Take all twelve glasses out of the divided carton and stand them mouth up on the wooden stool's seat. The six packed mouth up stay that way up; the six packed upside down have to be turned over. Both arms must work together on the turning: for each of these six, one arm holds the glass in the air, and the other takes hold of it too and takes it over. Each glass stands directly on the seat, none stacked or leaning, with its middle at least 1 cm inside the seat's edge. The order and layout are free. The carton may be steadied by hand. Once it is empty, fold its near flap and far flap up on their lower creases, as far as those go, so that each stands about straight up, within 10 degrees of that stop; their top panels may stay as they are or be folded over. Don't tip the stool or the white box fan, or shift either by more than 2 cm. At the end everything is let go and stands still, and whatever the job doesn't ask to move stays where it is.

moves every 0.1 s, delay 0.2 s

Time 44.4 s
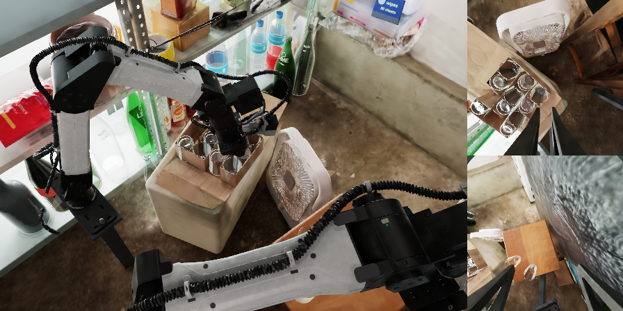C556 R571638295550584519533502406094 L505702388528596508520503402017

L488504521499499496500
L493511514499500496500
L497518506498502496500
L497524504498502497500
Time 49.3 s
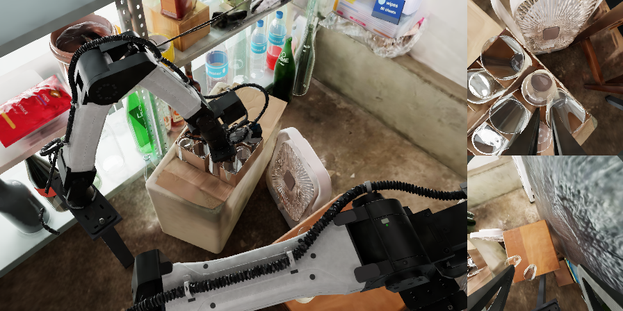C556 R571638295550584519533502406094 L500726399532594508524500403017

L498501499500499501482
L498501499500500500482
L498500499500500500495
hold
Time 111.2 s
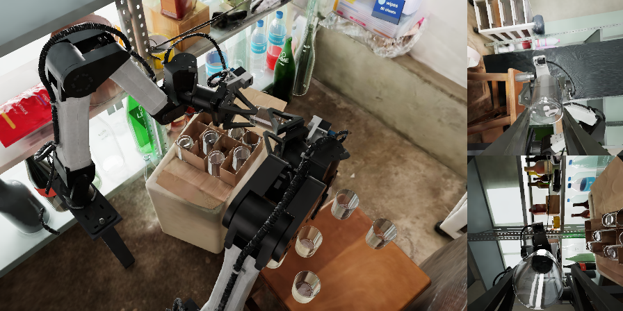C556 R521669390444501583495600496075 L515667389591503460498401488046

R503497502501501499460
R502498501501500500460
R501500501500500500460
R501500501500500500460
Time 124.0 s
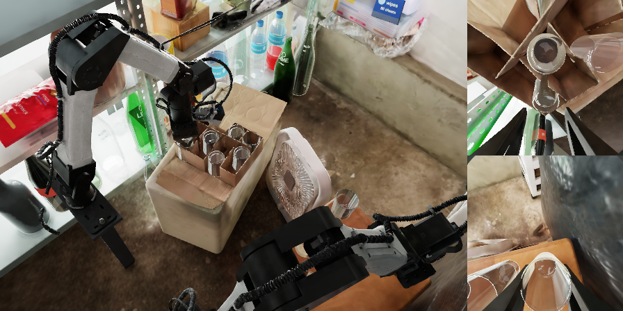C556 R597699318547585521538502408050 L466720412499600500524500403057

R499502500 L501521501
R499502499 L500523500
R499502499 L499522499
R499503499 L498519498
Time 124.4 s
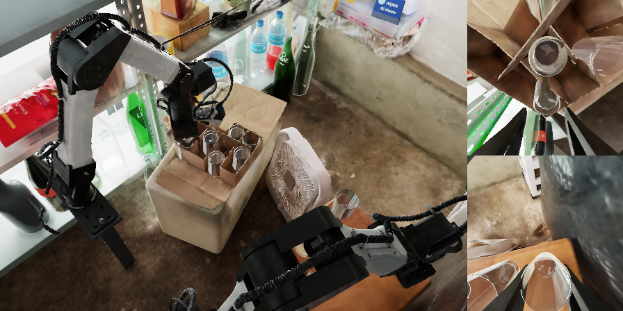C556 R597699318547585521538502408049 L467721413500600501524500403057

R499502500 L498517497
R499502499 L497517497
R499502500 L496517496
R499502500 L496517496
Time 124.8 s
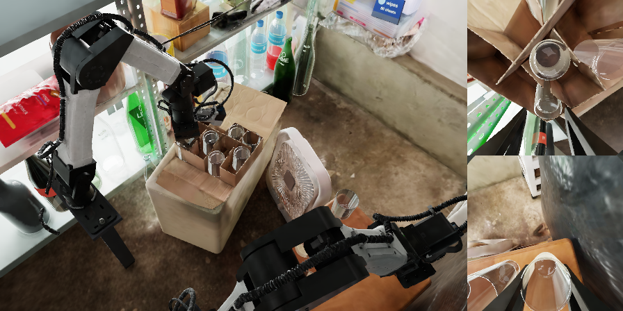C556 R597699318547585521538502408049 L467722414501600501524501403057

R499502500 L496514496
R499502500 L498508497
R499502499 L498503499
R499502499 L497502500
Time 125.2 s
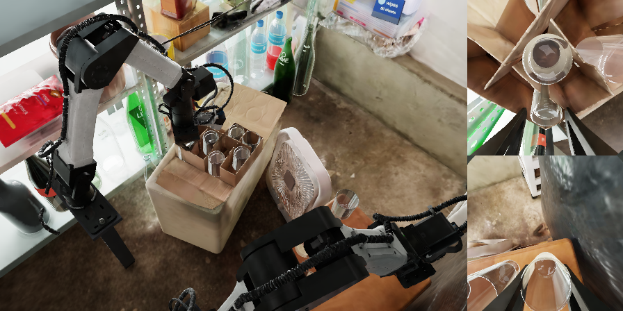C556 R597699318547585521538502408049 L467725413500600500524500403057

R499502500 L497501500
R499502500 L497501499
R499502500 L498501499
R499502499 L498501499
R499502499 L498501499
R499502500 L498501499
R499502500 L498501499
R499502499 L498500499
R499502499
R499502500
R499502500
R499502499500500501520 L499500499500500501460
R499502499500500501520 L498500499500500501460
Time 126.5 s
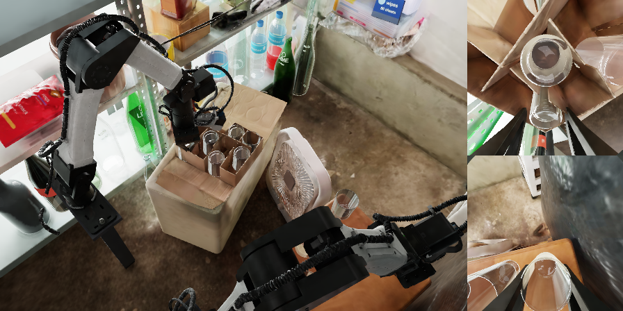C556 R597699318548585521538502408049 L467726412500600500524500403057

R498502499500500501518 L499499499500500500460
R499495500 L499499499500500500460
R502489501 L499499499500500500460
R502488501
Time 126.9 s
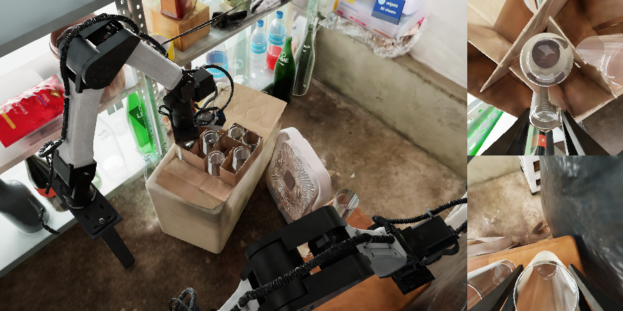C556 R596703318545587520538502408068 L467726412500600500524500403045

R503479502 L500491500
R505470502 L501483501
R505458502 L501471501
R506447503 L502459501
R504443502 L502448502
R501445500 L502442502
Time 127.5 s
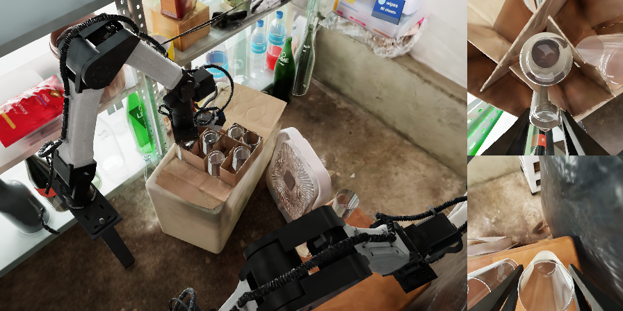C556 R596699318545587520538502408068 L467725412499600500524500403045

R492447502502499502500 L502437501500499498490
R485447504503498505500 L504434500500500497490
R476453512507496509508 L511435495497500490490
R467461520512494513508 L518437492495500484490
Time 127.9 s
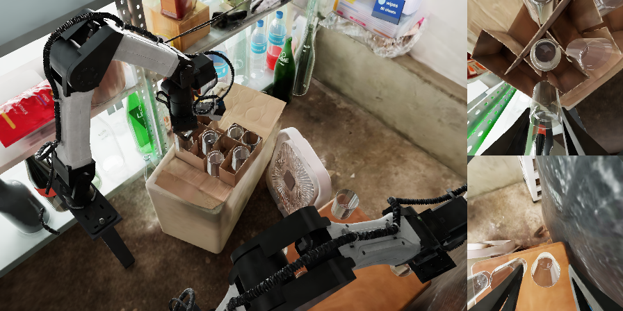C556 R599685319547586521538502408068 L466713412498600499524500403045

R466472521513494514500 L520447491494499482490
R460480525515493517500 L527452489492500477490
R457481532517491518500 L533454488490500473490
R465481528515493513500 L531461491493500476490
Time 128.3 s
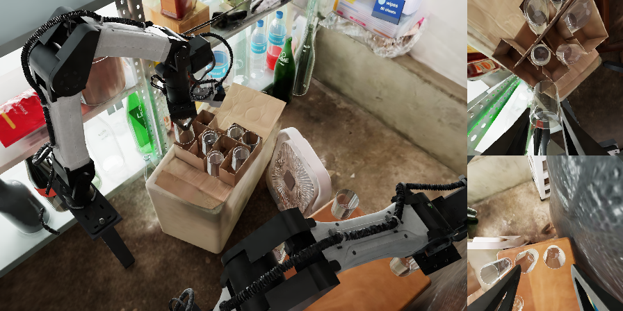C556 R594676322539587529541512409075 L468700410505600495524494403045

R464479531517492514500 L535459492493500472490
R462479533519492515500 L539457491493501469490
R456479537521490517500 L544456490491500465490
R453479541523489519500 L547456490491500462490
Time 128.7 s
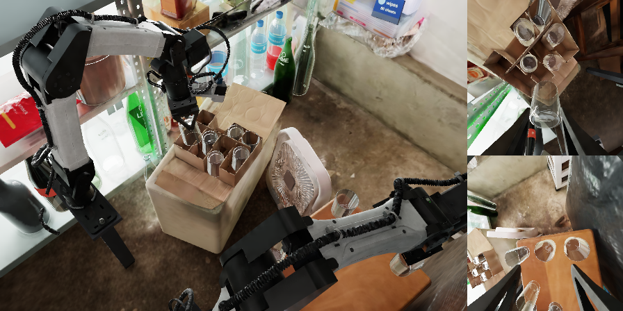C556 R585676329524588542543529414075 L473695406519597486524481405045

R450480541523489520500 L548458489491500461490
R448482540523489521500 L548459489491500460490
R447485538523489523500 L549457490491500459490
R446486538523489523500 L550454492491499458490
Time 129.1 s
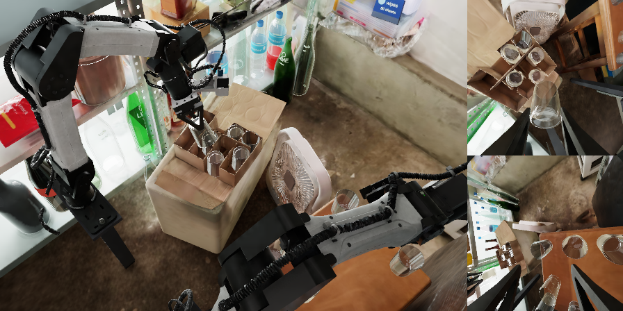C556 R576674339507581559544550426075 L481690401540588475520465408045

R449484538523489522500 L550451493492499457490
R451483539524489522500 L550448493492500457490
R453481539525489521500 L550445492493501456490
R455482539525489521500 L550443492493502455490
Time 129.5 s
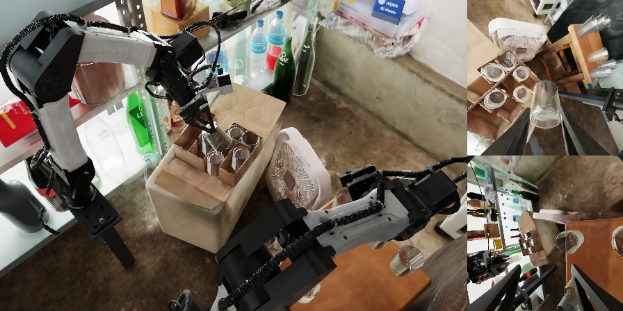C556 R562674349486568572537571440075 L489688396561572467514449415045

R456483538525489521500 L550440489494503455490
R457482538525489521500 L549437489495504454490
R470483527519492516500 L539438494499505462490
R471483527519491516500 L536439494499505462490
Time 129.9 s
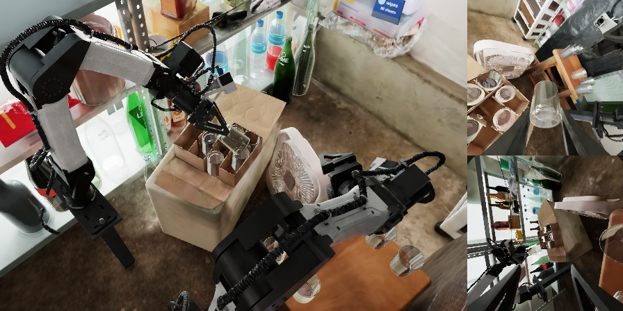C556 R550673360469549581526587458075 L499686393579550465506437423045

R472483527520491516500 L534443492498505463490
R474488523517491515500 L527453490499506468490
R473489522515491514500 L522453490501507471490
R479487520514492512500 L518450492504507472490
